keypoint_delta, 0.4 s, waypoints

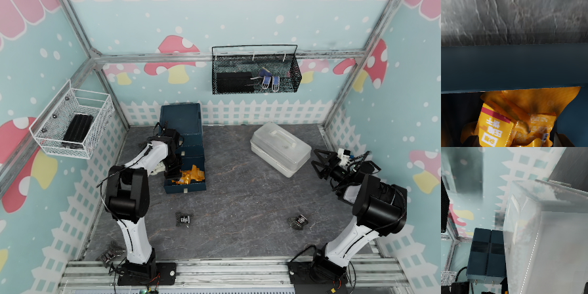R 414 740 534, -58 9 81, 21 98 4, 90. L -197 818 501, 5 99 10, -11 -9 99, 51. Camera 883, 0 78 63, 100 0 0

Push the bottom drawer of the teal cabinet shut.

R500500500500500500500500500 L516435463486486528452503541
